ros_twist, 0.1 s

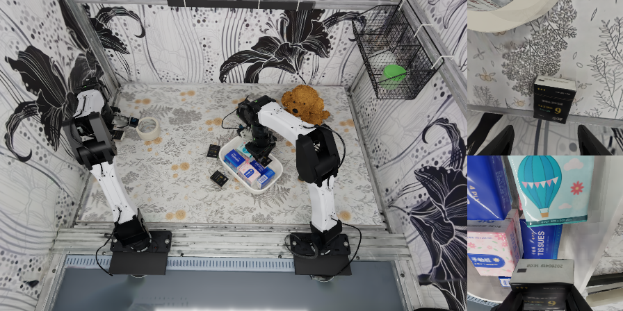R 296 -114 94, -15 -14 -98, 69 -73 0, 38. L 443 496 63, 15 15 -98, -99 5 -14, 63. Camera -191 -4 940, 50 0 -86, 1 -100 1

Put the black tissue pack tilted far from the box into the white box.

right_twist: {linear: {x: 0.000, y: -0.001, z: -0.075}, angular: {x: -0.03, y: 0.03, z: 0.02}}
right_gripper: {position: 0.031}
left_twist: {linear: {x: 0.022, y: -0.002, z: -0.072}, angular: {x: -0.20, y: 0.29, z: 0.05}}
left_gripper: {position: 0.064}
